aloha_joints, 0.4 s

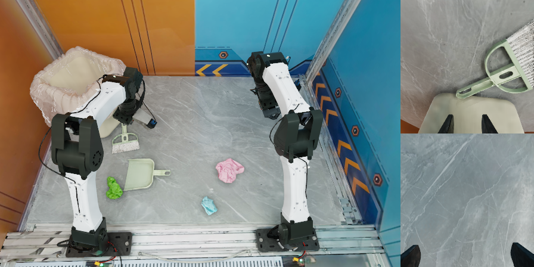R joints 9 134 133 -90 23 92, 451 -301 140, 5 -40 -92, -99 -12 -1, 91. L joints -12 121 101 -61 -13 105, 443 252 88, 20 20 -96, -89 44 -9, 28. Camera -110 1 851, 53 -3 -85, -3 -100 2
[-0.209, 2.110, 1.769, -1.071, -0.235, 1.832, 0.31, 0.151, 2.332, 2.319, -1.568, 0.406, 1.614, 0.99]

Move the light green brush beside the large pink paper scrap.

[-0.198, 2.155, 1.745, -1.080, -0.242, 1.844, 0.30, 0.151, 2.332, 2.319, -1.568, 0.406, 1.614, 0.99]
